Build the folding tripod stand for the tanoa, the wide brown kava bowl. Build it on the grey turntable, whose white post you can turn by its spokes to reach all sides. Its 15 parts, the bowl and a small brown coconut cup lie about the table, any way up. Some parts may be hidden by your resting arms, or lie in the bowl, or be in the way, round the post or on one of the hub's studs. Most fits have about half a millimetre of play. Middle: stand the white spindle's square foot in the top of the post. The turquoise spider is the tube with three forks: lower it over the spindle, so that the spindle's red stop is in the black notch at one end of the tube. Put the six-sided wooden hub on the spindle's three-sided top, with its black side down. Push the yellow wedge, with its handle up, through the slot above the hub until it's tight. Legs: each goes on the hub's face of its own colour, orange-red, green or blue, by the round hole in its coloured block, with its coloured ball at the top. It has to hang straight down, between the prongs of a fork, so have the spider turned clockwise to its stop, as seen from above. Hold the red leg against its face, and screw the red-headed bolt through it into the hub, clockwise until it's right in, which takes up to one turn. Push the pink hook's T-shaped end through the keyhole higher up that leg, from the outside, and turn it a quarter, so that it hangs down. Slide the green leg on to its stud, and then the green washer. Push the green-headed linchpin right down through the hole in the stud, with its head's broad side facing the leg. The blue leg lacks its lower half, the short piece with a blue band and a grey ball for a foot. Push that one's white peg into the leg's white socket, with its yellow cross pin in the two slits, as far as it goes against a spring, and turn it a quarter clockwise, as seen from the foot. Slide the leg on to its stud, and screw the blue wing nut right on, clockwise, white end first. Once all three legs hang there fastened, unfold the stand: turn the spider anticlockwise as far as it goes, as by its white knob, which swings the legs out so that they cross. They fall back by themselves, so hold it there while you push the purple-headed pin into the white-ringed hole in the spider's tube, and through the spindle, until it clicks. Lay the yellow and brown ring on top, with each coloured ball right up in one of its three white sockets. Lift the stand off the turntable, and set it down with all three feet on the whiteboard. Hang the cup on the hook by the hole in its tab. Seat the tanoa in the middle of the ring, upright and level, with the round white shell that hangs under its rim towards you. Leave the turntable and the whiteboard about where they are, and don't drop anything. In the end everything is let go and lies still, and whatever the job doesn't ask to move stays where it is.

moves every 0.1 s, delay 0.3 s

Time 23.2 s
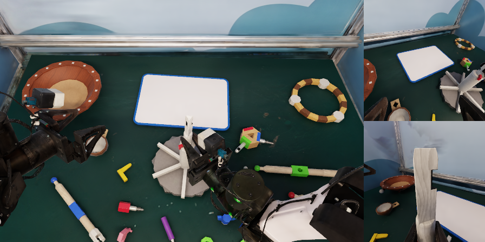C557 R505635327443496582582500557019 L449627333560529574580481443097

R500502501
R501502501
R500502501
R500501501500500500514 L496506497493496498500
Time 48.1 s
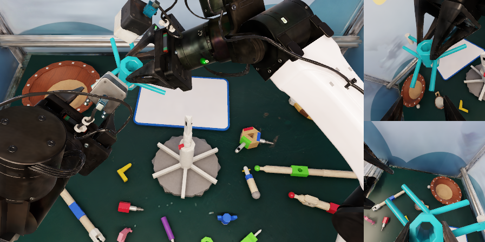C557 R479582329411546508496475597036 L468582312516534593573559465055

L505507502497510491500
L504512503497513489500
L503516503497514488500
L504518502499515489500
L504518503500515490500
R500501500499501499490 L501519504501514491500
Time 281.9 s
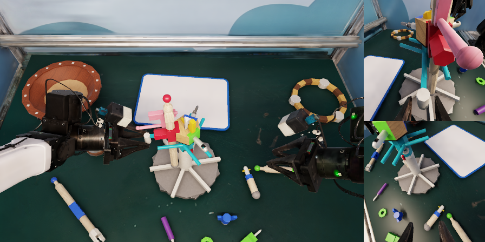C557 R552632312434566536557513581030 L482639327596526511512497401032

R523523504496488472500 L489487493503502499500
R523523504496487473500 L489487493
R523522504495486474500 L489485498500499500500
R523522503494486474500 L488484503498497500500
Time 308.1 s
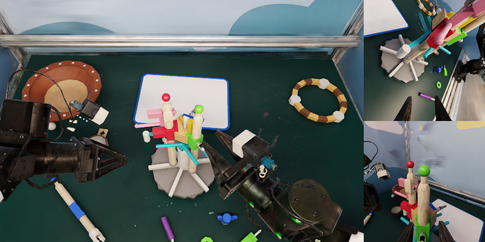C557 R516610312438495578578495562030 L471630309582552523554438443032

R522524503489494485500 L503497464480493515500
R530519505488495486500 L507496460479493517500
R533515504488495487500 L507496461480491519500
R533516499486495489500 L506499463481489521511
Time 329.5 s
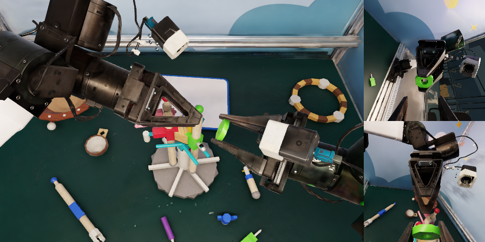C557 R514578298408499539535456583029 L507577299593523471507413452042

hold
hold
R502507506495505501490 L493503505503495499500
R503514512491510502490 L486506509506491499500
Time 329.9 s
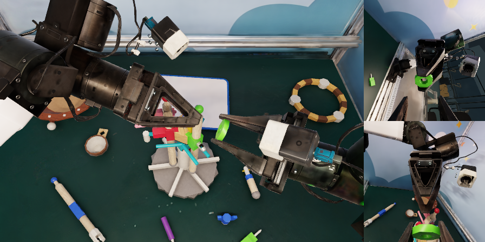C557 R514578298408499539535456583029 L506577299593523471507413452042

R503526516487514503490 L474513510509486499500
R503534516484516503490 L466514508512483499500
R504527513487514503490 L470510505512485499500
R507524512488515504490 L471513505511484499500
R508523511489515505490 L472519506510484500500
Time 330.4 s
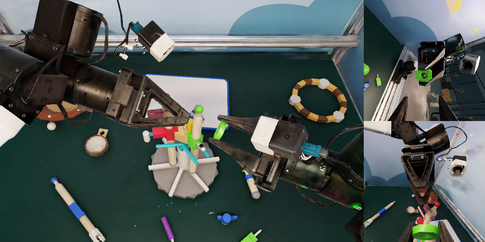C557 R514584300411503545541464584029 L501581302595523479511414451042

R507524509490514504490 L472524506508484501500
R508527508490515504490 L472524505509483501500
R509527508490516504490 L472525504510483501500
R510526507491515505490 L473527503509483501500
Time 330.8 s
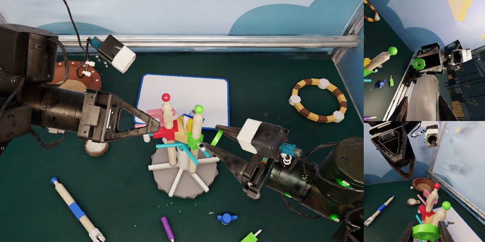C557 R514595303417510555552477582029 L491586302597524496518418446042

R511525507492515505490 L474528504509483501500
R511524506492515505490 L475530504508483501500
R510523505493514505490 L475533503508483502500
R510521504494513505490 L475534503507483502500
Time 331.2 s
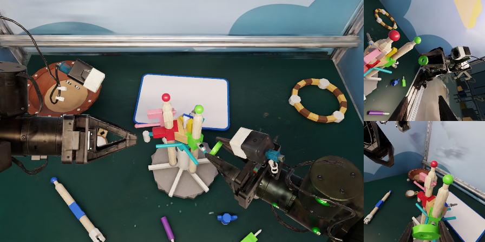C557 R516606304425516564562486577029 L481595302596524512527421445042

R510520504495513504490 L476535503507484502500
R508517503496511504490 L478534503506485502500
R505515504497509504490 L481531503505487501500
R503515505498508503490 L485526503505488501500
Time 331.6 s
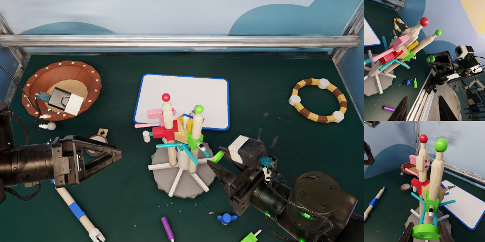C557 R518616305432522570571494570029 L473606301593525528537425446042

R500512505499506502490 L488520503504490501500
R497506507500504502490 L492512504503493501500
R494500510 L495505505503495501500
R493498511501501501490 L497504505502496501500
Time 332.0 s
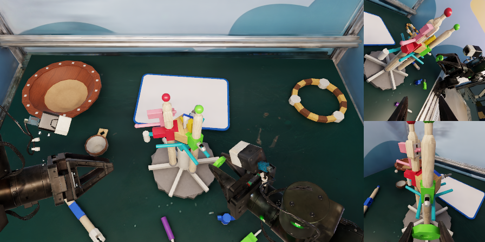C557 R519622305438524574576498565029 L468616300589525539543426448042

R496494508 L498504504502497501500
R496490508502501502490 L498505504501497501500
R495488508503500503490 L498505503501497501500
R493489510502500502490 L498504503
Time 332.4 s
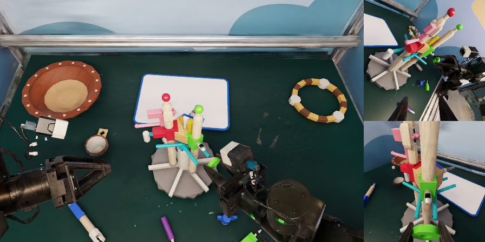C557 R517627307440527575577498563029 L467617300588524542545427448042

R493488510503500502490 L499502502
R492485508503500503490
R494484506503499503490
R495485504503499503490
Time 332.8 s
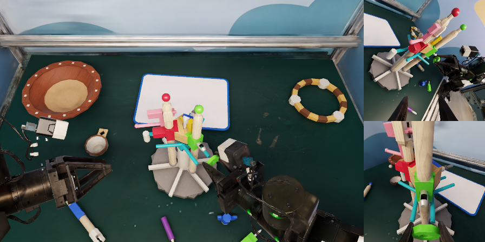C557 R517629309441529576578498562029 L466619301587525544547428449042

R496485503503499503490
R496487502503499502490
R496487502503499502490
R497487502503499502490
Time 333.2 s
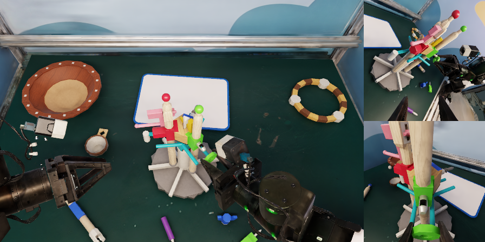C557 R516628311441528576579498562029 L466618301586525545547428449042

R497489502503499502490
R498493501
R499497500
hold
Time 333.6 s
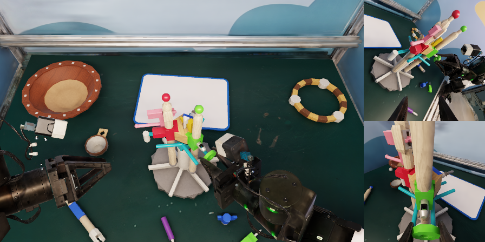C557 R515626311440526576578498562029 L466618301586525545547428449042

hold
hold
R497499501
R495499502499501500490
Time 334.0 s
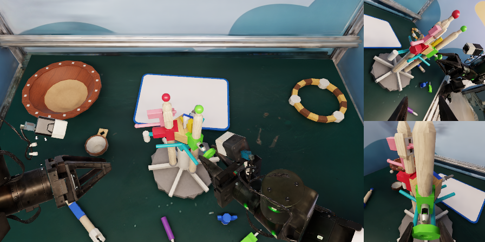C557 R515625311440525576578498562029 L466618301586525545547428449042

R495499502
R498499501
hold
hold
hold
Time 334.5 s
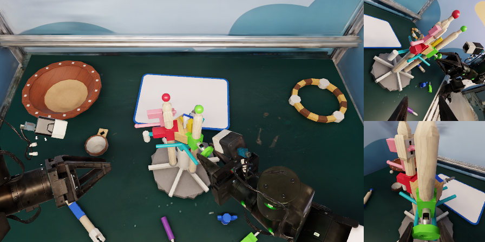C557 R514624312440525576578498562029 L466618301586525545547428449042

hold
hold
hold
hold
hold
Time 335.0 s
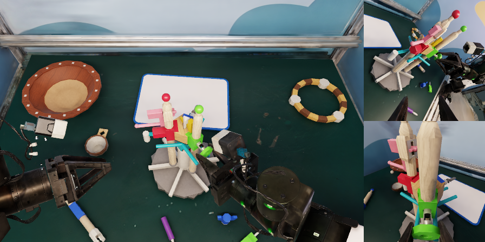C557 R514624312440525576578498563029 L466618301586525545547428449042

hold
hold
hold
R499501502
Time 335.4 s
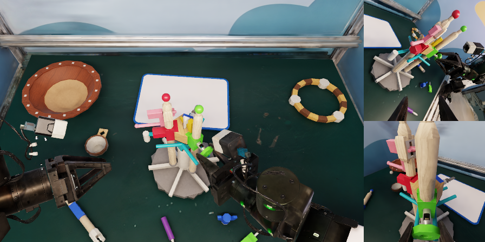C557 R514624312440525576579498562029 L466618301586525545547428449042

R499501505
R497502506500501499490
R496502507
R497501506
R499498505
R500499503
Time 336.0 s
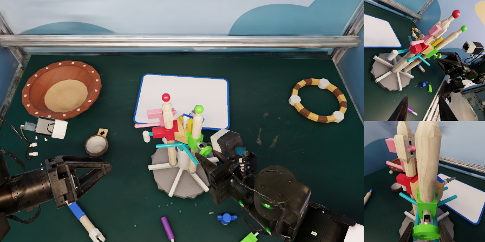C557 R513625312441526576579498562029 L466618301586525545547428449042

R500499502
R500500503
R500500503
R500500502
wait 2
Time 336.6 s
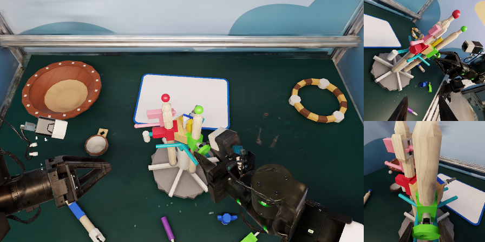C557 R513625313441526577579498561029 L466618301586525544547428449042

hold
hold
R498499503
R496499505
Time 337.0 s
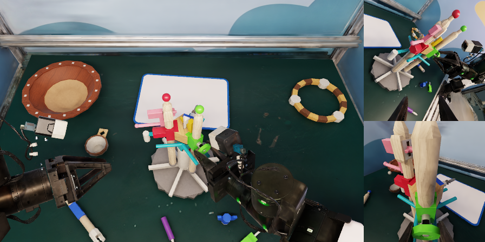C557 R513624314442526577579498561029 L466618301586525544547428449042

R495499506
R495499506
R495499506
R495499506
R497500504
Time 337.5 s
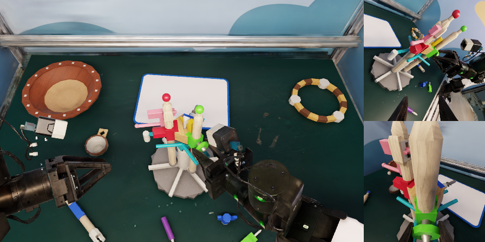C557 R512625315442526577579498561029 L466618301586525544547428449042

R498499502
hold
hold
hold
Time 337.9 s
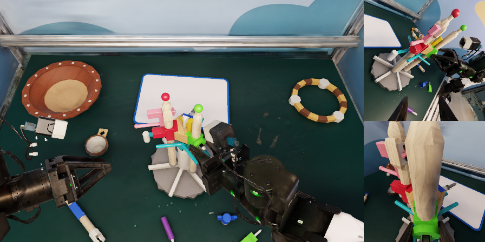C557 R510624317442525577580498561029 L466618301586525544547428449042

R499501500500500499514
R500503500499500499514
R504504495498500498513
R509504489498500497500
R515503480498500496500
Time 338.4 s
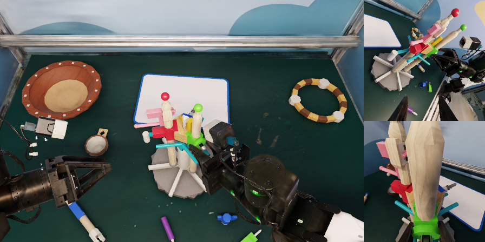C557 R510624317442526577579498561035 L466618301586525544547428449042

R520504473497500495500
R522514469496498488500
R523526470495496481500
R523535472495494473500
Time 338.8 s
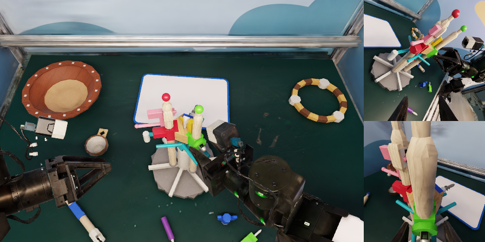C557 R512622315441525577579498561042 L466618301586525544547428449042

R522539473495491469500
R520537473495489468500
R518530474496488469500
R515524475496486471500
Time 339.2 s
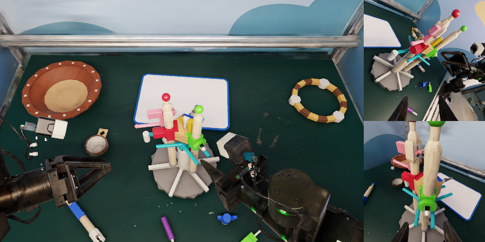C557 R517622307441531574575490565042 L466618301586525544547428449042

R514522475496485472500
R515524475496485472500
R516525474495484472500
R516525474495483472500
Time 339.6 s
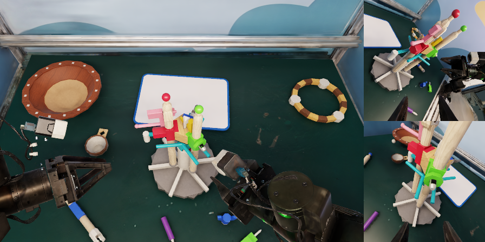C557 R522627302444548568564472572042 L466618301586525544547428449042

R515525474494483473500
R515525475494482473500
R515526474493481473500
R516526474493481474505
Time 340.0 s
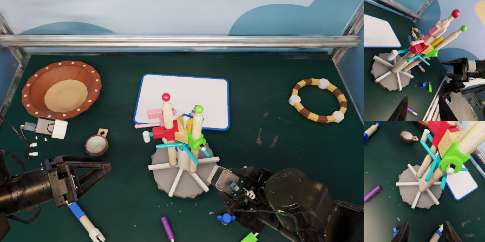C557 R525630297449562560546461580042 L466618301586525544547428449042

R516525474492481475505
R517525473492480475500
R517523473492480476500
R517524473491479477500
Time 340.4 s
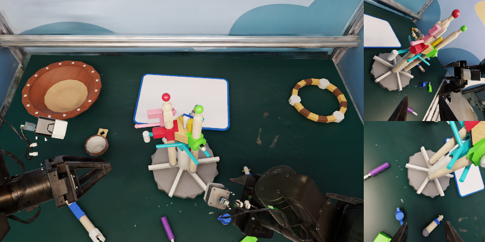C557 R528635293456575550523456587045 L466618301586525544547428449042

R518524473490479477500
R518524473489478477500
R518523473489478478500
R518523473488478479500
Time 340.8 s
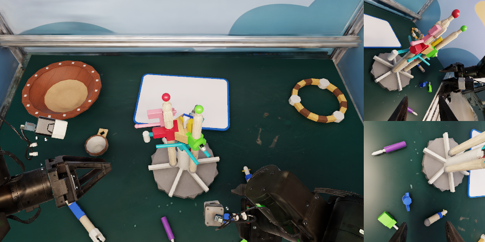C557 R530640289465585538499458591046 L466618301586525544547428449042

R519523473488478479500
R519523473487478480500
R519523473486478480500
R518522474486480482500
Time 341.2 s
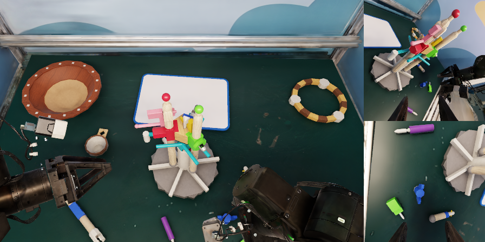C557 R533646284475593526474468591046 L466618301586525544547428449042

R517522475487482483500
R516520476488485486500
R516518478489488488500
R516515480490490489500
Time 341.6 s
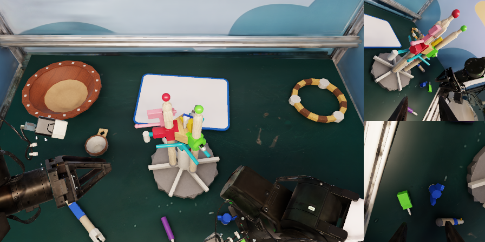C557 R535652281487598514454482587046 L466618301586525544547428449042

R516515480491493490500
R517515481491494491500
R517516481492496492500
R517517481492496492500
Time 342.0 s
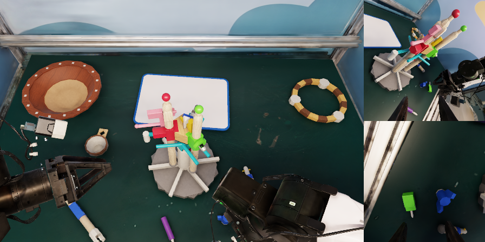C557 R535656279492599508445489583046 L466618301586525544547428449042

R517516482492497492500
R516513483493497493500
R515510484494498493500
R515508484494498493500
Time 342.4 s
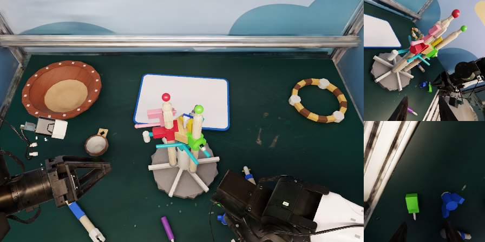C557 R536658278495600505442493581046 L466618301586525544547428449042

R515508484494498493500
R515508484494498493500
R515507484494498493500
R515506486494499494500
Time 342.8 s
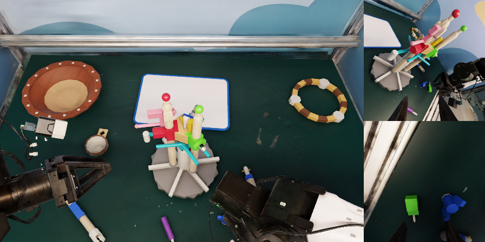C557 R535659278495600505442493581046 L466618301586525544547428449042

R512504489495500495500
R508502493497500497500
R505501496
R502500498
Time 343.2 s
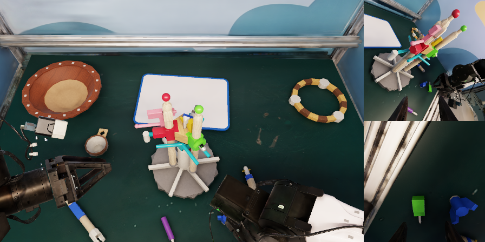C557 R538661276499600502440498580046 L466618301586525544547428449042

hold
hold
R499499501
hold
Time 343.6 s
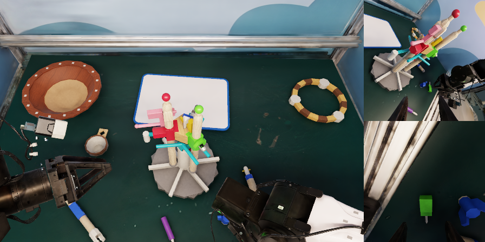C557 R540662274501600499440501580046 L466618301586525544547428449042

hold
hold
hold
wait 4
R496509503501500502500
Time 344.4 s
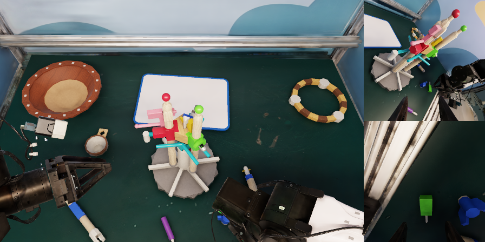C557 R539661274501600500440501580046 L466618301586525544547428449042

R492517504502500503500
R492516504502500503500
R493516504
R494516503
R497517501500500500500
R498516501
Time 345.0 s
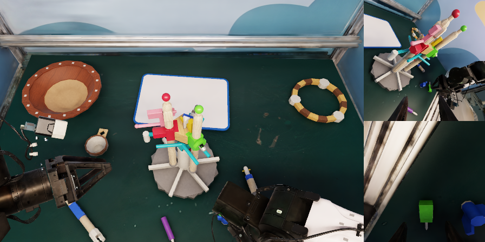C557 R539665274500600500440499580046 L466618301586525544547428449042

R497513502
R498512501
R498510501
R498510501500500499500
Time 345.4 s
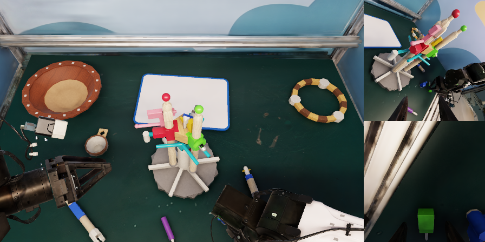C557 R539670274500600500440500580046 L466618301586525544547428449042

R499510501
R499510500
R500507500
R499504501
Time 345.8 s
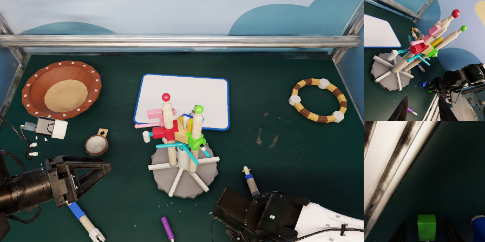C557 R540672274500600500440499580046 L466618301586525544547428449042

R498503502
R499503502
R499503501
R500502501
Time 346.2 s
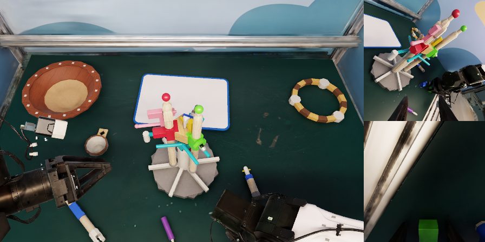C557 R540674273500600500440500580046 L466618301586525544547428449042

hold
hold
hold
R501500501500500499460
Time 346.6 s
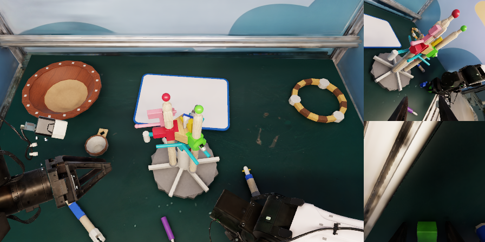C557 R539674274500600500440500580046 L466618301586525544547428449042

R501500501500500499460
R500500501500500499473
R500500500500500499479
R500500501500500499479
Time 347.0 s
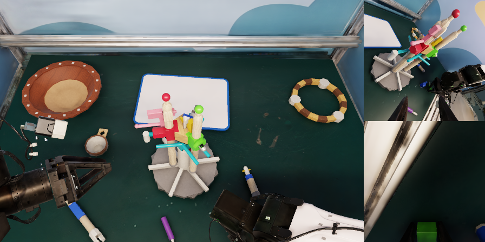C557 R539674274500600500440500580024 L466618301586525544547428449042

R500500501500500499479
hold
hold
hold
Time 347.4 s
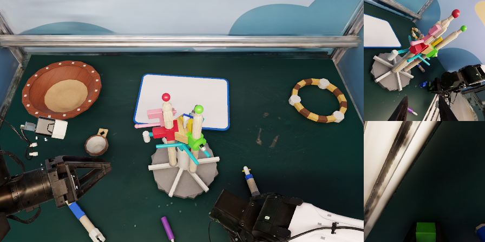C557 R539674274501600500440500580021 L466618301586525544547428449042

hold
R505488498499501498490
R510477495498501496490
R503463502502505501490
R494453509506509508490
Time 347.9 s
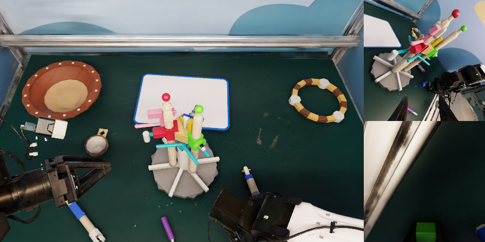C557 R540674274501600500440501580021 L466618301586525544547428449042

R489452515509514513490
R489455517510516515490
R490459518510518516490
R489460519511519518490
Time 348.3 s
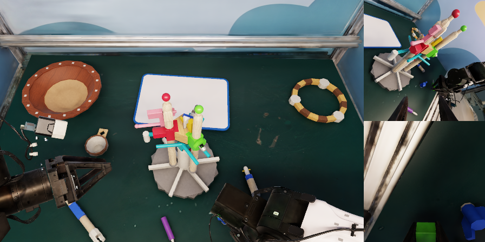C557 R538665275498600503443496582021 L466618301586525544547428449042

R487460520511519520490
R485459521511519522490
R483458523511519524490
R480456525512519525490
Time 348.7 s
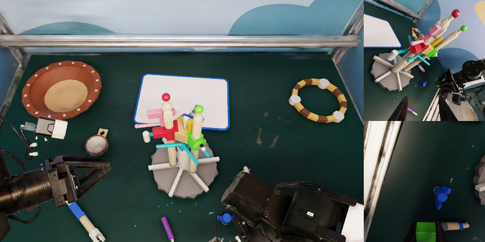C557 R535653280484598515458479589021 L466618301586525544547428449042

R479454526512519527490
R479453527512519528490
R479451528512518530490
R478450528512518531490
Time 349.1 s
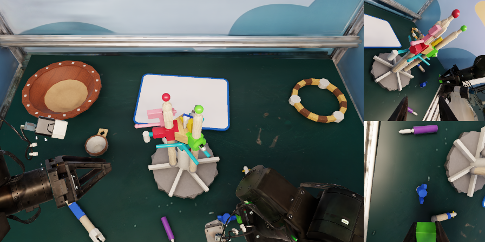C557 R532644284471592527479466592021 L466618301586525544547428449042

R478449528511517531490
R479449527511517532490
R481449527510517532490
R482448526510516533490
